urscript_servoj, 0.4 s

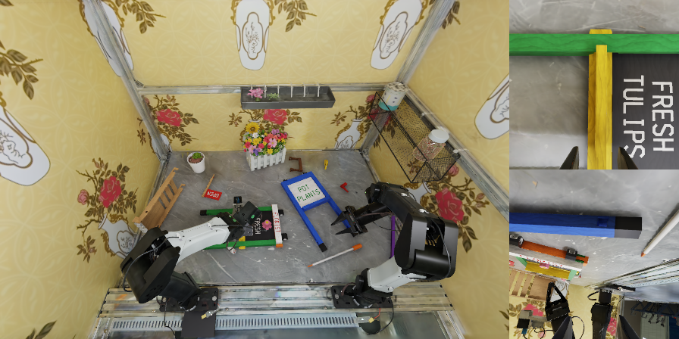R joints -15 89 58 -76 -40 48, 211 -244 124, -8 70 -71, -94 -28 -17, 35. L joints -47 83 45 -30 -22 -44, 253 131 74, 50 1 -87, 4 -100 1, 31. Camera -140 64 889, 65 0 -76, -1 -100 -1
servoj([-0.2676, 1.5507, 1.0037, -1.3348, -0.7045, 0.8339]) # right
rq_move(161) # right
servoj([-0.8206, 1.4547, 0.7917, -0.5237, -0.3808, -0.7620]) # left
rq_move(171) # left

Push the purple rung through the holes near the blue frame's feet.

servoj([-0.5826, 1.3818, 0.7965, -1.0647, -0.6316, 0.2460]) # right
rq_move(159) # right
rq_move(170) # left
